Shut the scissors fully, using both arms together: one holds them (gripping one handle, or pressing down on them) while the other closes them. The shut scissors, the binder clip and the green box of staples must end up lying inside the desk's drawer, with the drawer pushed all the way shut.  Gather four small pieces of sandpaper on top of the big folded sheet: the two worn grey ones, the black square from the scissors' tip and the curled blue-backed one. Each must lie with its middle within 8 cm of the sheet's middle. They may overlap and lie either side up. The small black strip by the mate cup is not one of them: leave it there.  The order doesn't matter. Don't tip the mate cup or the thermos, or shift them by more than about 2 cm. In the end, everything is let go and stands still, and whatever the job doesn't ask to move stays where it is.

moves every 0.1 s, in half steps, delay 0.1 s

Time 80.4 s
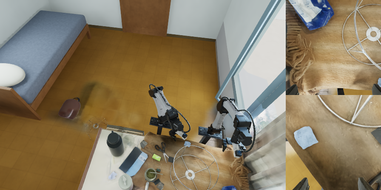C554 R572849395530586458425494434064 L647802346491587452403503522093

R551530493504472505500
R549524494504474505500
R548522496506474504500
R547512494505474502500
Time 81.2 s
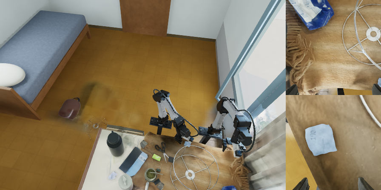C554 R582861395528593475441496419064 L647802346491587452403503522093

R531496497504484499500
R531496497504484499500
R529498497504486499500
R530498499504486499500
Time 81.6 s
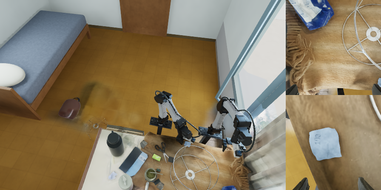C554 R584862395527594480446498416064 L647802346491587452403503522093

R525494499503488497500
R521490498500490496500
R518488497500492496500
R516488498499494496500
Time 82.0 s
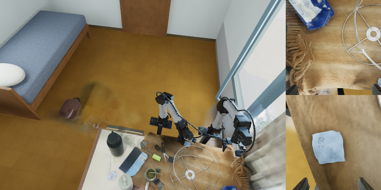C554 R585863395527594482448498414064 L647802346491587452403503522093

R516488498500496496500
R514488499
R512490498
R507496502
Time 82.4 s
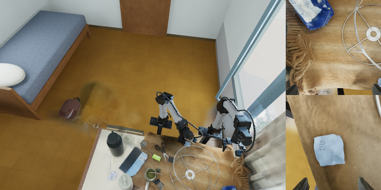C554 R587862394529594481449499414064 L647802346491587452403503522093

R501500504
R500502504
hold
hold
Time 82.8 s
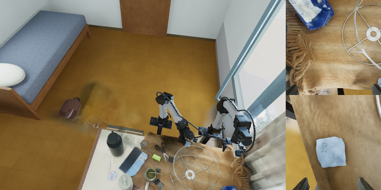C554 R587862394530594482450499413064 L647802346491587452403503522093

hold
R520508492
R538514483
R549516477
R541510473495506498500
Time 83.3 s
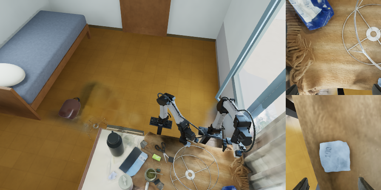C554 R591864394528595486452501412064 L647802346491587452403503522093

R525512477492508497500
R510518481492508497500
R502524484493508498500
R496528491496506501500
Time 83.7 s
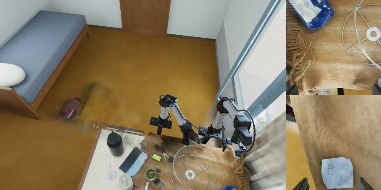C554 R595866392531594484452501412064 L647802346491587452403503522093

R492530495497506503500
R490530495497506503500
R490530495497506503500
R490530497497506503500
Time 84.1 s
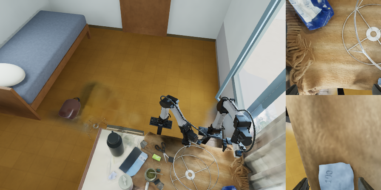C554 R595869392531594484451501413064 L647802346491587452403503522093

R490524497496506501500
R490518497496506501500
R490512497
R490510497
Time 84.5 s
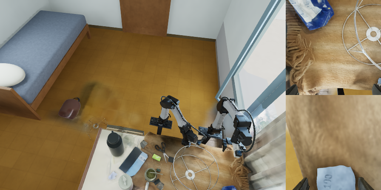C554 R596870392531593483451500413064 L647802346491587452403503522093

R489512500
R489512500
R489510500
R488510502
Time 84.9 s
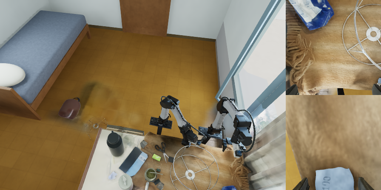C554 R596870391532593481450499413064 L647802346491587452403503522093

R490510506
R488510507504500505500
R488510507504500505500
R488510507504500505500
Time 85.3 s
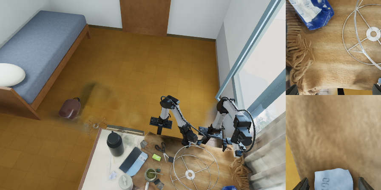C554 R596870391532593480450499414064 L647802346491587452403503522093

R488510507504500505500
R490508508504500505495
R490508508504500505495
R490508508506500504495
R492508507506500504495
R493508509506500504495
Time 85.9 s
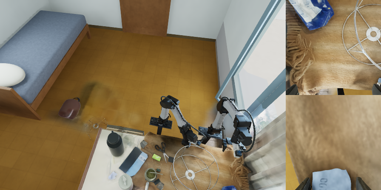C554 R596871390531593479449497414057 L647802346491587452403503522093

R494506511505498502495
R496506512507498502495
R496506512507498502495
R496506512507498502495
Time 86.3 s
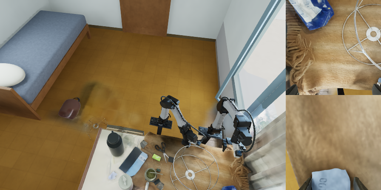C554 R596871390531593479450497414051 L647802346491587452403503522093

R495506510505500502495
R495508510505500502495
R495508508505500502495
R494508507505500502495
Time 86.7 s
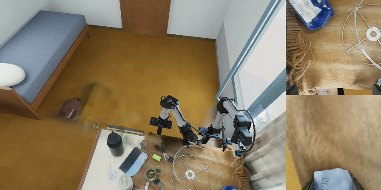C554 R596871390531593480450498413046 L647802346491587452403503522093

R495508508503500503495
R495508508503500503495
R494508507503500503509
R494506507
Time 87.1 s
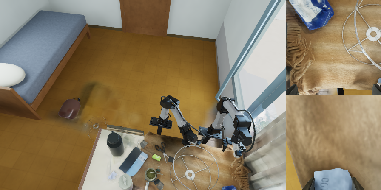C554 R596871390531593480450498413046 L647802346491587452403503522093

R494506507
R494506507
R494506507
R494506507
R494506507
R494506507
R494506507
R494506507
R494506507
R494506507
R494506507
R494472507
R494436507
R494438507
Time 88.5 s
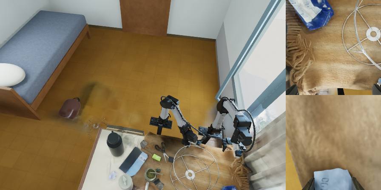C554 R594870392528595483450499413046 L647802346491587452403503522093

R506440493
R525444475486500486500
R537442462480500482500
R543440455477500479500
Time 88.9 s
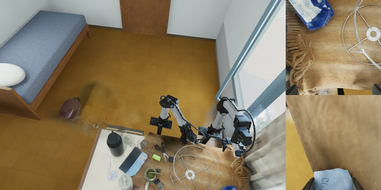C554 R590869397521597491450503413046 L647802346491587452403503522093

R541446456479500480500
R530464467483500485500
R516484481490500491500
R508496493
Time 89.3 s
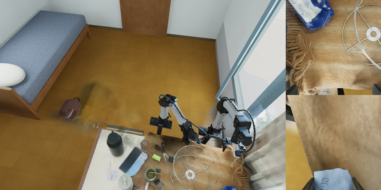C554 R594863392528594483450499413046 L647802346491587452403503522093

R503500497
hold
R499504503
R497504503
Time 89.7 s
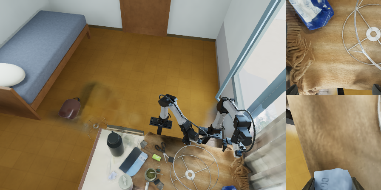C554 R595863391530594481450498413046 L647802346491587452403503522093

R495504504
R495504504
R496504506
R497504503
R497504503
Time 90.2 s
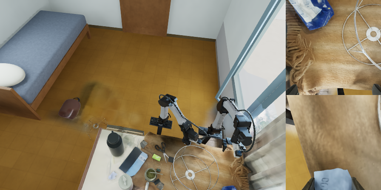C554 R595863391530594481450499413046 L647802346491587452403503522093

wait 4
R472488506497496503500
R445478513491492504500
R421468518485490506500
R437476516488490507500
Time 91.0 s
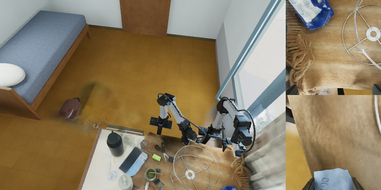C554 R589860393531593478450496413046 L647802346491587452403503522093

R436484512490486513500
R426490509489484517500
R407490508488484520500
R428490509489484517500
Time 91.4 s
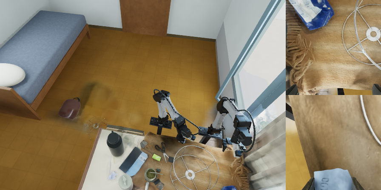C554 R578856394529592472454488412046 L647802346491587452403503522093

R429494506490482519500
R424500504493482522500
R406500502492482524500
R431498503495482519500
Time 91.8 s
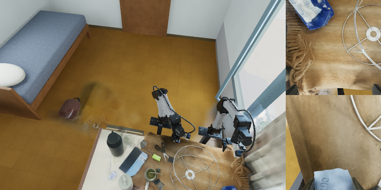C554 R566854393524591467458480412046 L647802346491587452403503522093

R434500502496480519500
R430504497498480518500
R415504492496482519500
R441502497499480513500
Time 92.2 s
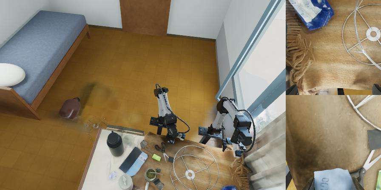C554 R553853391518592465462473411046 L647802346491587452403503522093

R448500492500478511500
R446502487503480507500
R429500476504484505500
R450496477501484504500
